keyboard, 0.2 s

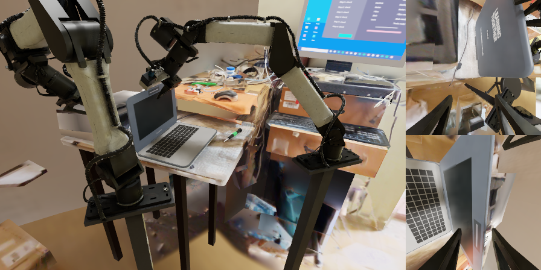R -170 222 734, -62 77 16, -71 -63 31, 52. L -326 249 624, 53 76 37, 83 -37 -43, 72. Camera 421, 0 48 88, 100 0 0

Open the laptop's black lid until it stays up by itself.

R> d12 r25 s5 x1
